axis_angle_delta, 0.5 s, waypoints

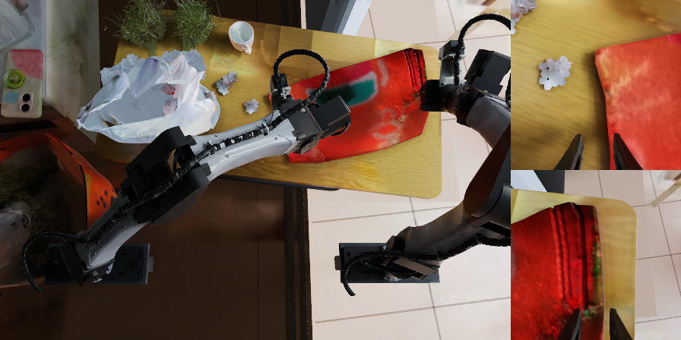R 391 -431 37, 55 0 -83, -2 -100 -1, 28. L 306 -76 30, 45 13 -88, 21 -98 -3, 30. Camera -2 0 871, 23 -3 -97, 0 -100 3

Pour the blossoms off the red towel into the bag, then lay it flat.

right position: 0.6 2.5 6.6; rotation: -0.05 -0.18 0.98 9.1; gripper: 3.3
left position: 3.9 4.6 2.7; rotation: -0.39 0.92 0.09 4.6; gripper: 4.2
